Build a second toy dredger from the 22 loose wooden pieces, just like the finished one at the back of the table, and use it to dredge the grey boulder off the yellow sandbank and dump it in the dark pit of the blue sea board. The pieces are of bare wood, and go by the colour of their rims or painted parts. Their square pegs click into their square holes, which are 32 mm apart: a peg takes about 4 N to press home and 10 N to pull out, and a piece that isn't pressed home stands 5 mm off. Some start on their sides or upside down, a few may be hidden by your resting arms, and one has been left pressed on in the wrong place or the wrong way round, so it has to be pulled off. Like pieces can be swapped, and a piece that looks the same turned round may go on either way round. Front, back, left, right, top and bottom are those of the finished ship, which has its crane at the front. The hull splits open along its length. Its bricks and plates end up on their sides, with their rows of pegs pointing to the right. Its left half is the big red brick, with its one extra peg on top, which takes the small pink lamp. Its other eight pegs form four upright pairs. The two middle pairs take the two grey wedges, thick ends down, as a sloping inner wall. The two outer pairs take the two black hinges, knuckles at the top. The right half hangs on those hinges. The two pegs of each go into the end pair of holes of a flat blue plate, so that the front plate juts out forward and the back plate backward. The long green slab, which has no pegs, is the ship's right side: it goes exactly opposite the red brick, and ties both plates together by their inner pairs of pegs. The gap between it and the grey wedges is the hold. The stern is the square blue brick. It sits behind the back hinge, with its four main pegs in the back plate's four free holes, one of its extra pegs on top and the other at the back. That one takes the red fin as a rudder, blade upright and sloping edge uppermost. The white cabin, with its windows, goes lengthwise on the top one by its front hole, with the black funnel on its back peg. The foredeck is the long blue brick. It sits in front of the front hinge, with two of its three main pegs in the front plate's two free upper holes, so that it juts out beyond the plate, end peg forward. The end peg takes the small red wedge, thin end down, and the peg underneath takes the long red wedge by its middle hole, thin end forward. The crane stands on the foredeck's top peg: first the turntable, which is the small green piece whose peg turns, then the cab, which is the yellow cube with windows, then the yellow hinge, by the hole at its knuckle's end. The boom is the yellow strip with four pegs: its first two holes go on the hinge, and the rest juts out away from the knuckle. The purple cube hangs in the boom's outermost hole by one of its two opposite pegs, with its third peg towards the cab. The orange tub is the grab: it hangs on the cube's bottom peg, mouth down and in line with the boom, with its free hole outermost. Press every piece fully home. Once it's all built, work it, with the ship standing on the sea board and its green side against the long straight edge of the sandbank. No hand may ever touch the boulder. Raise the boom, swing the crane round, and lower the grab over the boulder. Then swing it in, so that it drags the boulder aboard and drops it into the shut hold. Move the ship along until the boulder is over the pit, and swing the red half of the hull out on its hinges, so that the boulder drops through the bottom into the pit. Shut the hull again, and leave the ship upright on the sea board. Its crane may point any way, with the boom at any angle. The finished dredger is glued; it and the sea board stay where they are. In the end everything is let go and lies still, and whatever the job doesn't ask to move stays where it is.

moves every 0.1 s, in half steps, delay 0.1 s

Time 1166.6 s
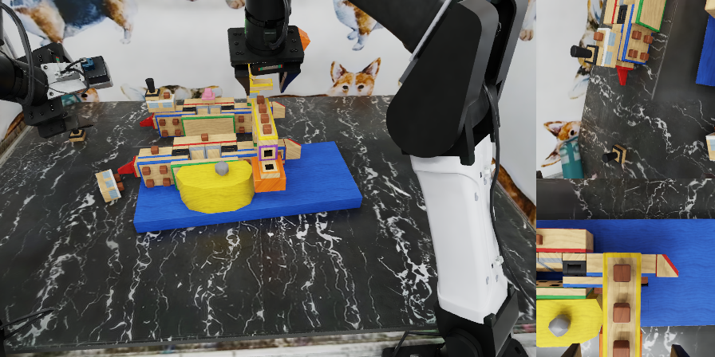C541 R498568383495594535599500514051 L418579388522568570527565429087

L481548488467496485500
L484552482463496481500
L478560482459494477500
L480568478454494473500
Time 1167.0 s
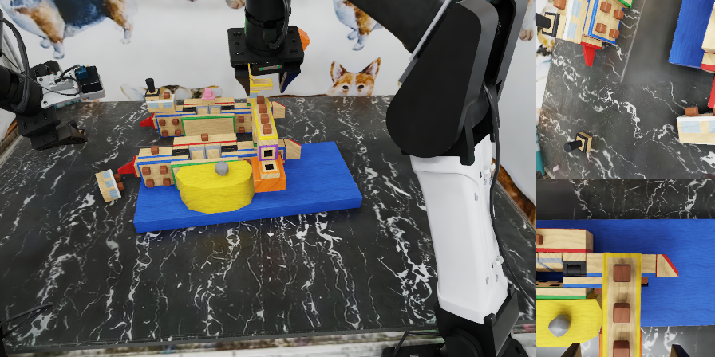C541 R498568383495594535599500514051 L412588386523579557534548419087

L488570472456494468500
L494564469456494465500
L499562469458494463500
L505556472463494464500
